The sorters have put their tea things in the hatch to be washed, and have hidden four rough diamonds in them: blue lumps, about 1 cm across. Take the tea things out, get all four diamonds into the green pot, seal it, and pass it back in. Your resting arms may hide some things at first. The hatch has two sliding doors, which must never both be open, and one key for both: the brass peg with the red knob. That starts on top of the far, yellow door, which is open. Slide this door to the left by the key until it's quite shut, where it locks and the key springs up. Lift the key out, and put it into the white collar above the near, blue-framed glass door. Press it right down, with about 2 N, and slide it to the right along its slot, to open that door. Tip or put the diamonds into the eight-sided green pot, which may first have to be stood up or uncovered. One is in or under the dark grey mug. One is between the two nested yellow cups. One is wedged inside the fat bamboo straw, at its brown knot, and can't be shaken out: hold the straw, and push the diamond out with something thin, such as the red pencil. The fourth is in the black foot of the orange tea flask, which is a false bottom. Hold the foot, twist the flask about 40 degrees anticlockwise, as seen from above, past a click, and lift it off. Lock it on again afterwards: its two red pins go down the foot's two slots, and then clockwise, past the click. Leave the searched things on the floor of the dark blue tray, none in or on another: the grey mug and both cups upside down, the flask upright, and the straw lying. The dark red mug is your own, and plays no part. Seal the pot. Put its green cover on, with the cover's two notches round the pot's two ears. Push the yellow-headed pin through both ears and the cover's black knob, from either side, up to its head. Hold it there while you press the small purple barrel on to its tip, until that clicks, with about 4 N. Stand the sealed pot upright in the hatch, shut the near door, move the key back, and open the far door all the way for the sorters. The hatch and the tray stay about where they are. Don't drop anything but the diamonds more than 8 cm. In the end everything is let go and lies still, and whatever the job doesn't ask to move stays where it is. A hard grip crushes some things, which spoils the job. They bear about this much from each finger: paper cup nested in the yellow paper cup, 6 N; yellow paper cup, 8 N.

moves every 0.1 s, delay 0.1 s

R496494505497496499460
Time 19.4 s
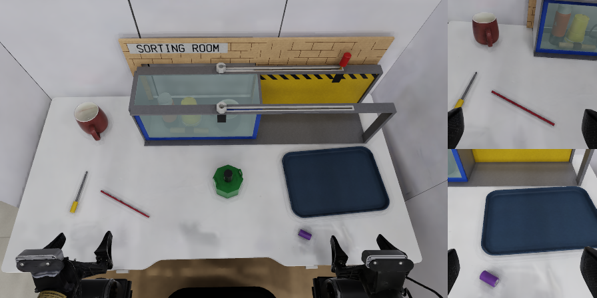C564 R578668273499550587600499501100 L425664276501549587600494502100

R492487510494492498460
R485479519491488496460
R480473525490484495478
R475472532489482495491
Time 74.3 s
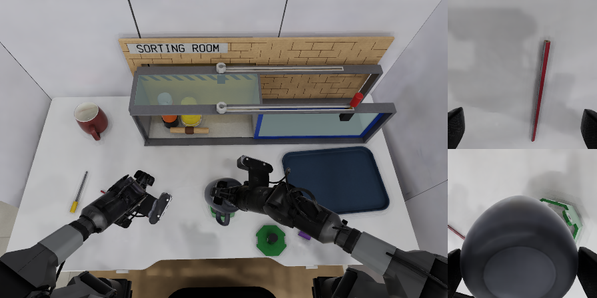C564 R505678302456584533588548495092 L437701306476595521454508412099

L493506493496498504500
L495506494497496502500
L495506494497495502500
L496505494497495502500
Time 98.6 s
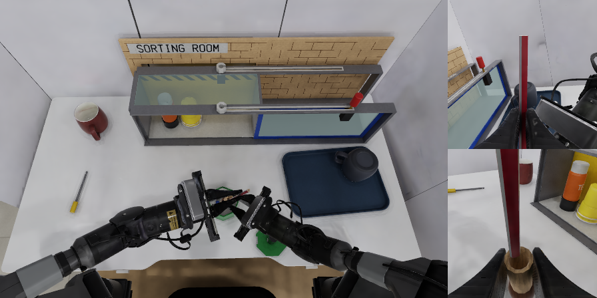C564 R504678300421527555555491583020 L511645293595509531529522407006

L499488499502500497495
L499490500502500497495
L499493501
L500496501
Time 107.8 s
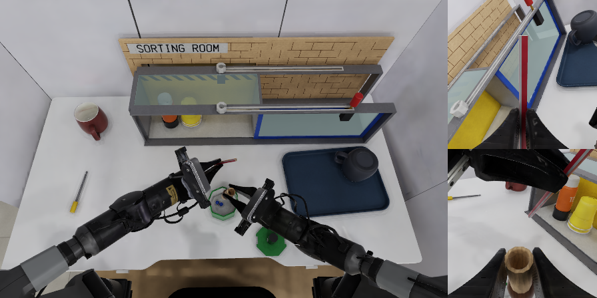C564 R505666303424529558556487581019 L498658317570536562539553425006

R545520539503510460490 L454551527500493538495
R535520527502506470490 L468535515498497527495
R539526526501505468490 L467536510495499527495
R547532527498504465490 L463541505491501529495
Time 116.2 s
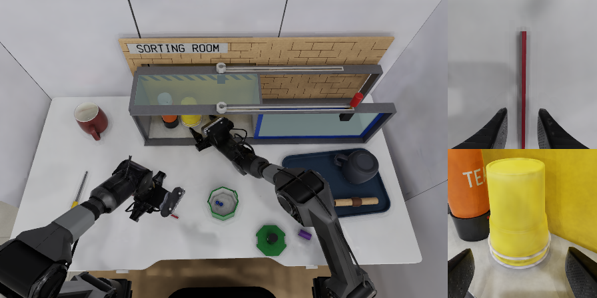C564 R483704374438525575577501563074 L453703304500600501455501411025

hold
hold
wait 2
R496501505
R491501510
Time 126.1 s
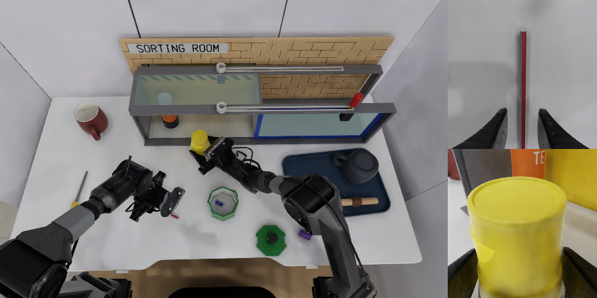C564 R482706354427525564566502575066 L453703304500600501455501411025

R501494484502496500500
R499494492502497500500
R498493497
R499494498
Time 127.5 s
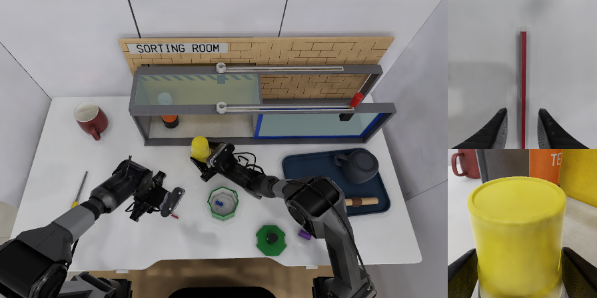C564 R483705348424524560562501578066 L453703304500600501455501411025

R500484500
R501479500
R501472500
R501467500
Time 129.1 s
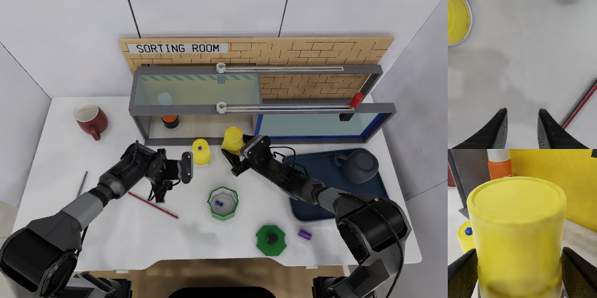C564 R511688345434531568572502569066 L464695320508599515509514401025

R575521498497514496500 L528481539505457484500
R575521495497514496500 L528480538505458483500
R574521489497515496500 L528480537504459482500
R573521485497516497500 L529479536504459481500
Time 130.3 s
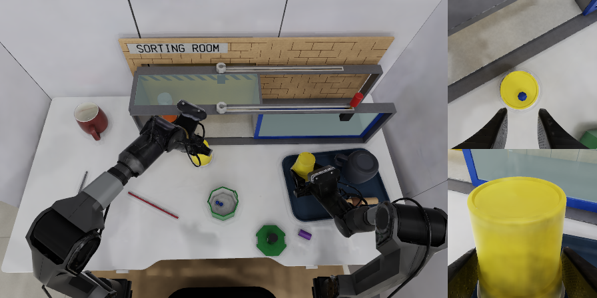C564 R564707333466541585593500537066 L482681341521591537587499451025

R504507499 L501502504
R503507499498502501500 L500501503
R503507499498502501500
R503506499498502500500
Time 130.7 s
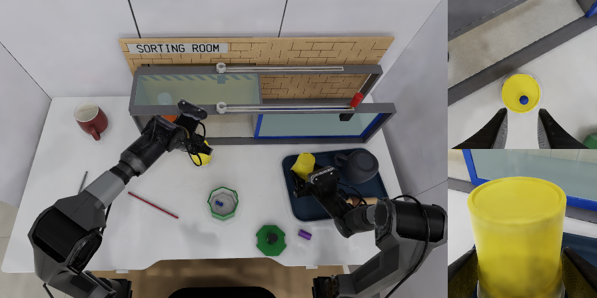C564 R564707333466540585593500537066 L483681342521590538587500451025

R503505499
R502503500
R501502500
hold
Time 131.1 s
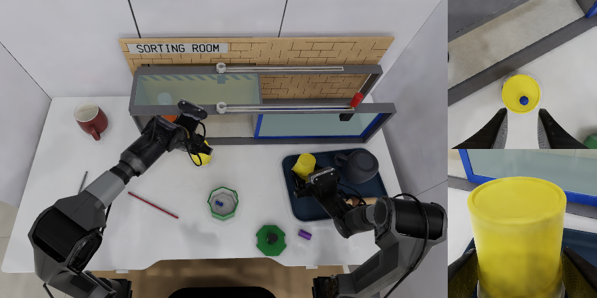C564 R565708333467541585593500536066 L483681342521590538587500451025

hold
R500501500499500500519 L500503499
R501501500499500500519 L500505497
R500501500500500500511 L501513499
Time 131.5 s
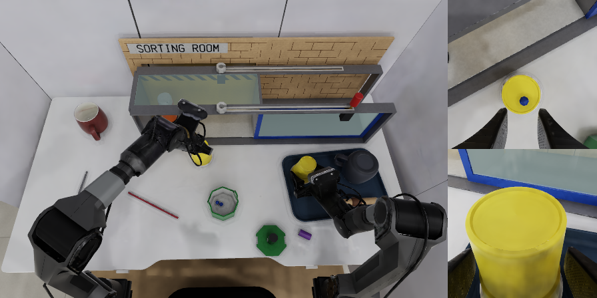C564 R565708333467542585593500536078 L483681343521590538587500451025

L502522500
L504527503
L504529505
R500491498 L504525505
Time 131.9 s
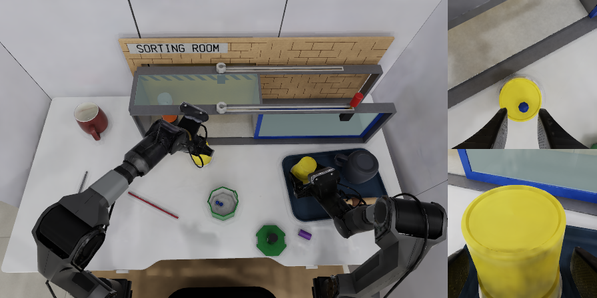C564 R565709333467542585593501536084 L484686344521590539587500451025

R501484496 L503521504
R502474493499500500500 L502516502
R502468490496500500500 L500513501
R502465489492500498500 L499509499
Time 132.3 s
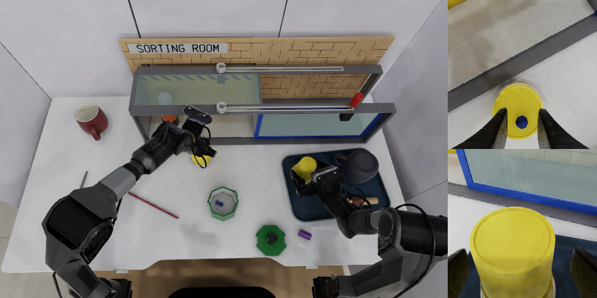C564 R566703332468541585594500535084 L485692346521590539587500451025

R502464490489500497500 L498507498
R504468493489500496500 L498505497
R504473495491500496500 L498505497
R504484497494501496500 L497505497
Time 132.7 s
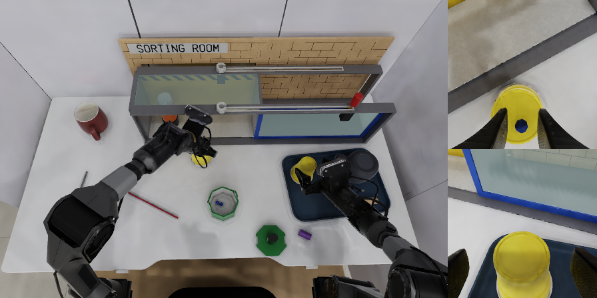C564 R566692329468550580593502536084 L486693347522590539587500451025

R503490500498501497500 L497505497
R503494502 L498504498
R501494503 L499502499
R501494503
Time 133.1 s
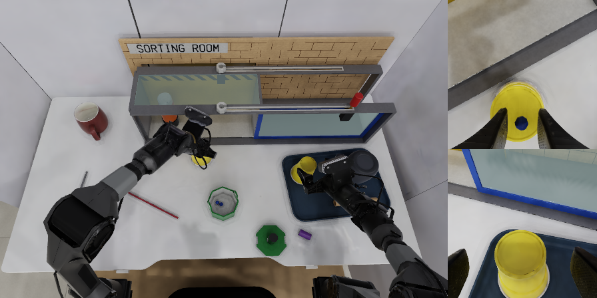C564 R567690328470555578594502535084 L485694346521590538587500451025

R501494503
R501495502
R501497501
R500498501
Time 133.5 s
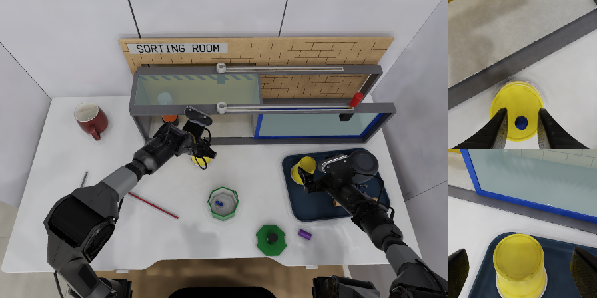C564 R567689328470554579594501535084 L485694346521590538587500451025

hold
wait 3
L500502501
L499503502
L500502502
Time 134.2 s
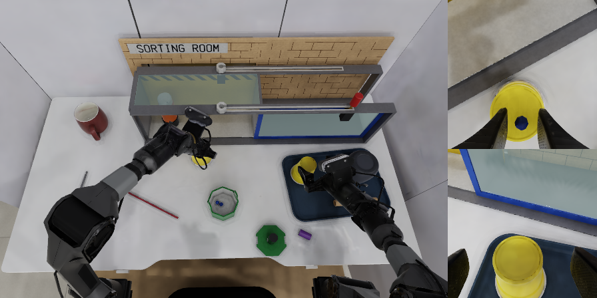C564 R568689329471554579594500535084 L485694346521590538587500451025

hold
hold
hold
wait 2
L500499500500500500482
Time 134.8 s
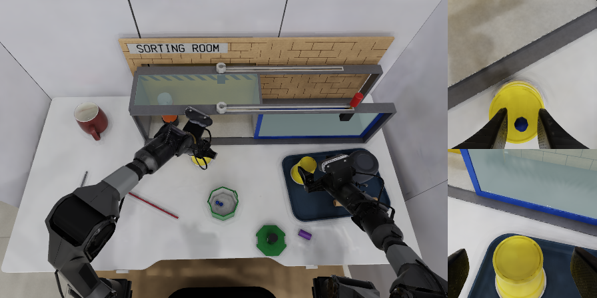C564 R567689329470554579594500535084 L485695346521590537587500451025

L500499500500500500482
L500499500500500500491
hold
hold
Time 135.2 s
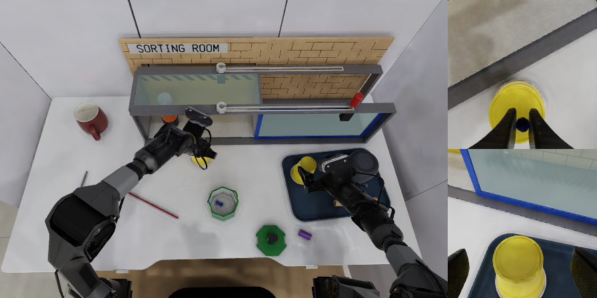C564 R567689329470554579594500535084 L485695346521590537587500451011

hold
L500492500500500500504
L500485499
L511482485501511502500
L521481470503521504500
L529485454505532506500
L534493443505537507500
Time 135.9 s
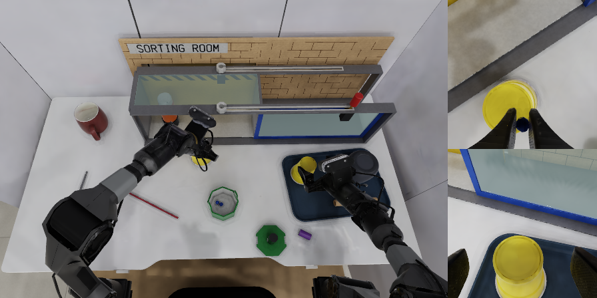C564 R567689329470554579594500535084 L487691344522590537583503445011

L532500438505540508500
L530502439506540507500
L526501439507540505500
L523501439508540505500
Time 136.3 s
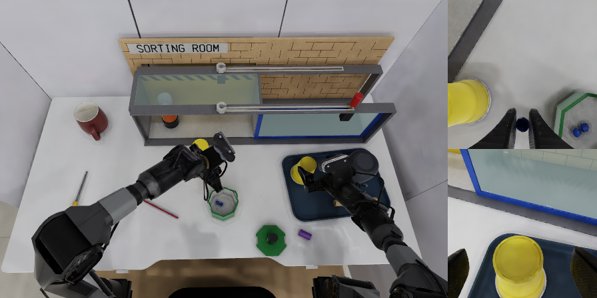C564 R567689329470554579594500535084 L498691323529591530547514413011

L517510450507532503500
L512520462505525502500
L507527479503513500500
L504529489501506499500
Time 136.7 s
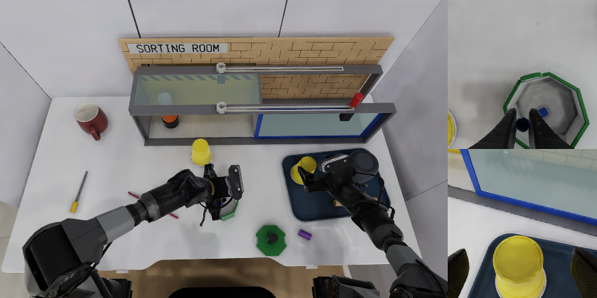C564 R567689329470554579594500535084 L502694309534591525515521403011

L504526495
L503525496
L502516496
L501509496
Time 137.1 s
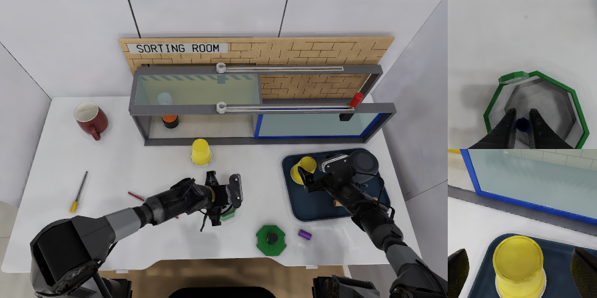C564 R567689329470554579594500535084 L503703307536590525510522403011

L501504496
L501503496
L500503496
L500504496
L500503497
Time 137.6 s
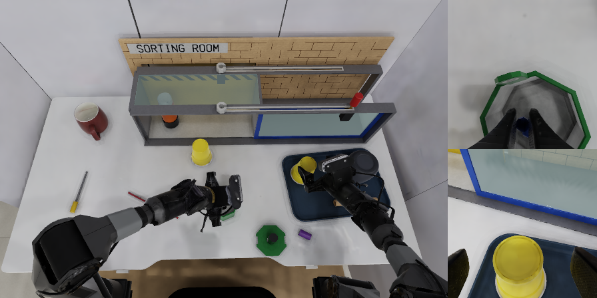C564 R567689329470554579594500535084 L503704307536590525511522403011

L501502497
hold
hold
hold
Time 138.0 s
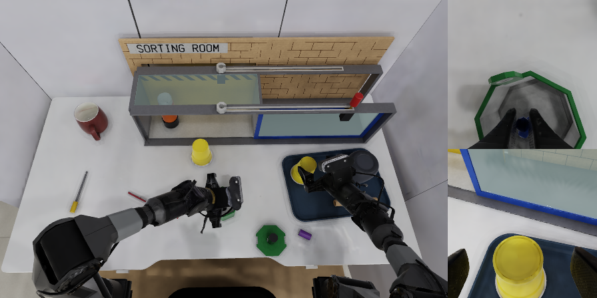C564 R567689329470554579594500535084 L503704306536590524510522403011

hold
hold
R500500500500500500488 L500500500500500500514
R500500500499500500488 L500500501500500500512
R500500500500500500493 L500500501500500500507
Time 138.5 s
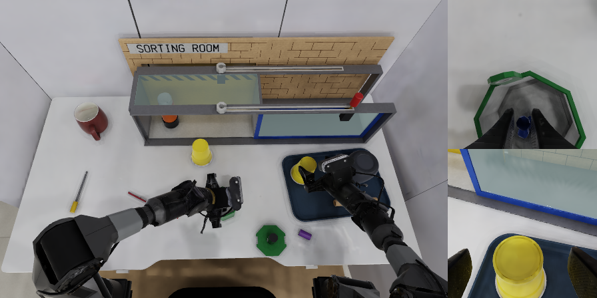C564 R567689329470554579594501535076 L503704306536590524510522403018

hold
hold
hold
hold
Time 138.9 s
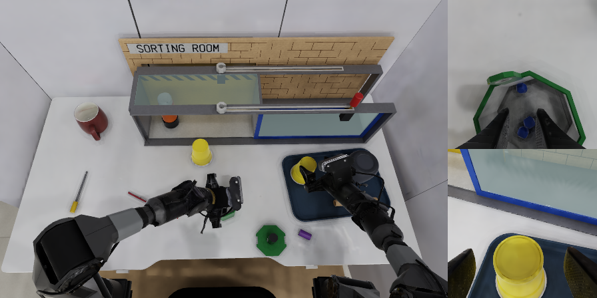C564 R567689329470554579594501535072 L503705306536590524510521403022

hold
R494498510499500499500
R488497520498501498500
R474495533496502497500 L499488500
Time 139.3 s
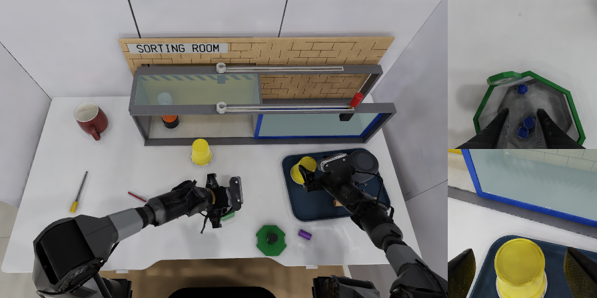C564 R566688330470554579593499536072 L503705306536590524510521403022

R464496541494503497500 L499477500
R450498539493504498500 L499458501501499499500
R441499534492504498500 L499442503502498497500
R434503522491504498500 L493431510505490487500
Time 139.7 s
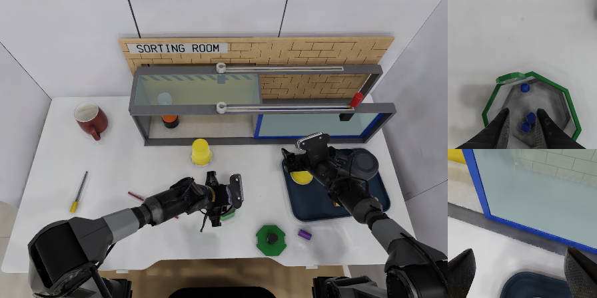C564 R552685343473558577593496536072 L503698306536590524510521403022

R430504514489504499500 L487428515508482479500
R429506503489503499500 L480426518509476471500
R428508496488501498500 L476427518509474467500
R428510489489500497500 L471427515510475465500
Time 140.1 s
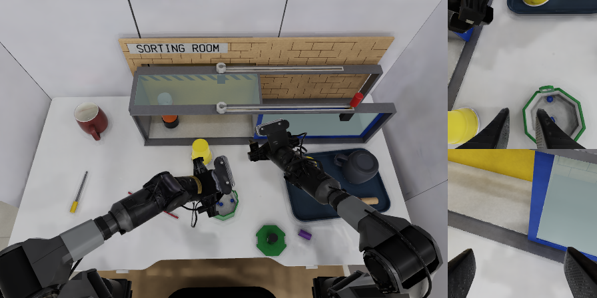C564 R528685347475566571594499534072 L500676311550578538532525409022

R428510486490500497500 L469426511510476464500
R428511485491501497500 L465426506510478463500
R429511486491502498500 L462426502510479462500
R441511487493502498500 L463435497509483466500
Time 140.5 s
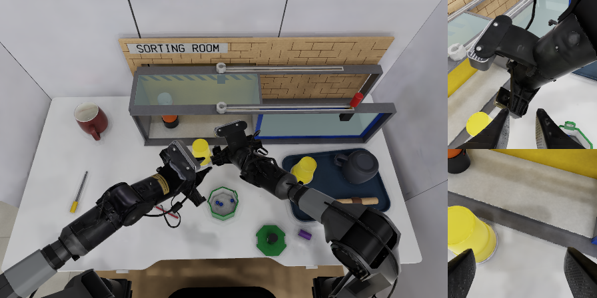C564 R506687344476572565593499536072 L492656314561554558560517421022

R453511487494502499500 L467445494508486470500
R475508492496502499500 L478466495506492482500
R490506497498502499500 L488482498503496490500
R499504500 L495493499502499497500
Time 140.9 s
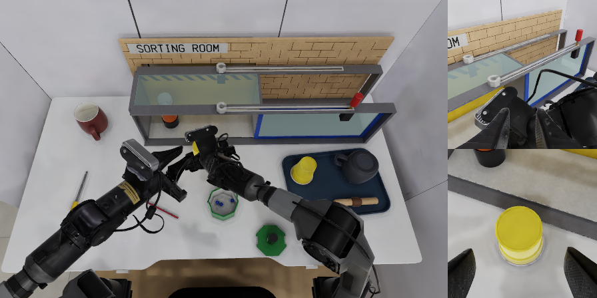C564 R488690339476577560593500536072 L481637314564527572575499434022

R501503502 L497496499
R502503503 L498496499
R501503503 L497496499
R501502502 L498496499
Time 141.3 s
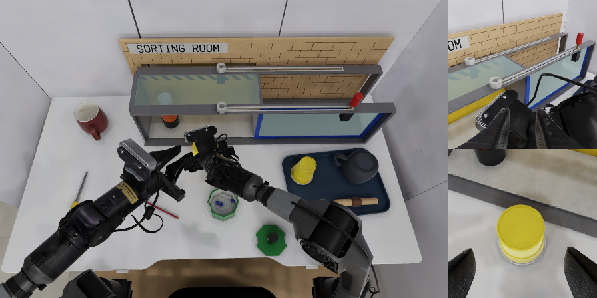C564 R487690339477577559594501535072 L481637314564526573575499434022

R502501502 L499497499
R501500502
hold
hold
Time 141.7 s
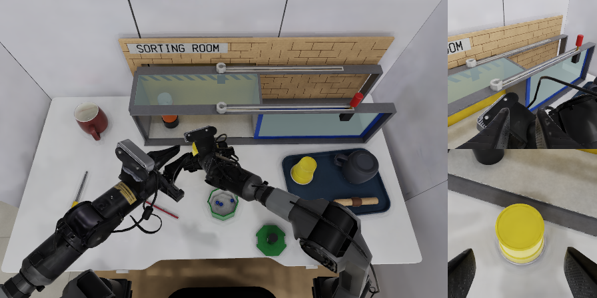C564 R487691340478577559594500535072 L481636314564525573575499434022

hold
hold
R499505504
R497509509
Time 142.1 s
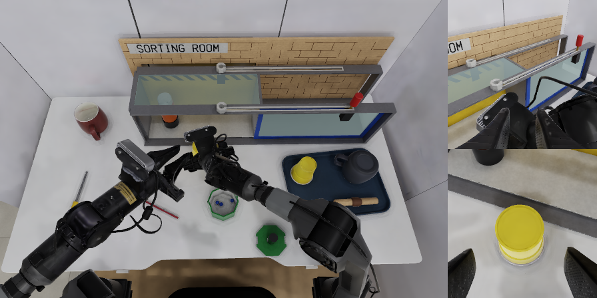C564 R487691340478577560594500535072 L481636314564525573575499434022

R493516515
R491520521
R491519521
R492517518
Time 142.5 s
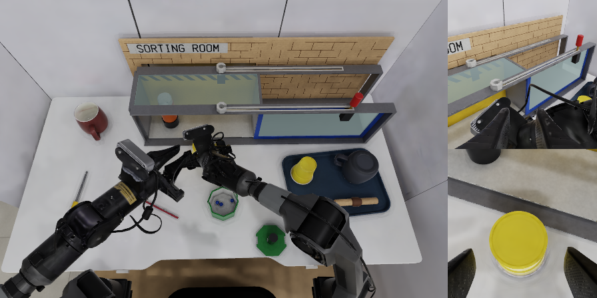C564 R486696344479578559594500534072 L481636314564525573575499434022

R493511513
R494507510
R495503506
R497500503
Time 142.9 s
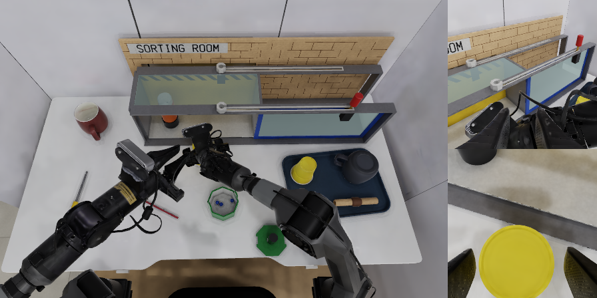C564 R485701348479578559594500533072 L481636314564525573576499434022

R497499502
R498498502
R498498501
R498498501
R498498501
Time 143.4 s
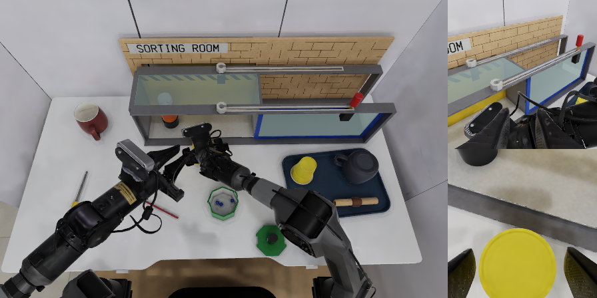C564 R484701349479578559594500534072 L481636314564525573576499434022

hold
hold
hold
hold
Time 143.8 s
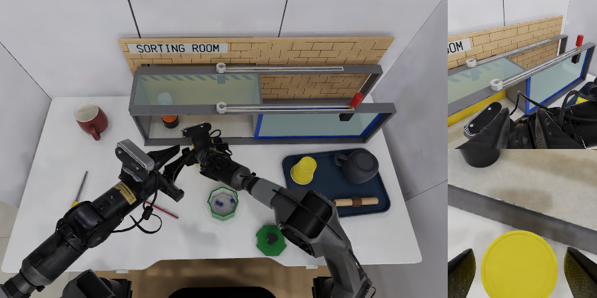C564 R484701349478577559594500535072 L481636314564525573576499434022

R500499500500500500479
R500500500500500500479
R500500500500500500489
hold
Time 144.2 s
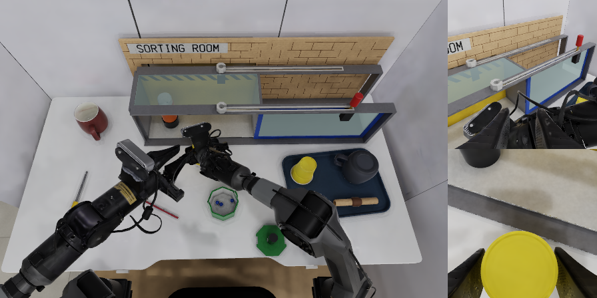C564 R484701349478577559594500535053 L481636314564525573576499434022

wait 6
R500500500500500500506
R500500500500500500506
hold
hold
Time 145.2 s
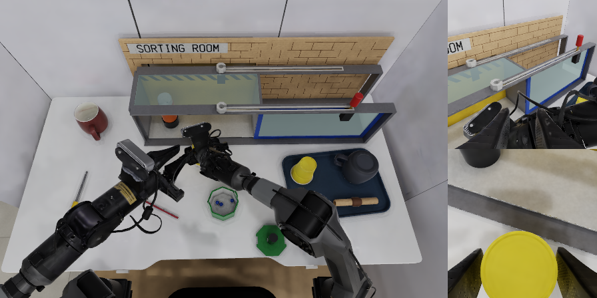C564 R484701349478577559594500535057 L481636314564525573576499434022

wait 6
R500500500500500500493
R500500500500500500493
hold
hold
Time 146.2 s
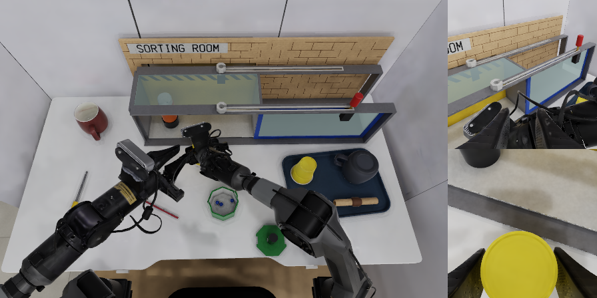C564 R484701349478577559594500535052 L481636314564525573576499434022

hold
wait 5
R502493496 L500500500500500500540
R503486491 L500500500500500500540
R523477485500502500500 L500500500500500500530
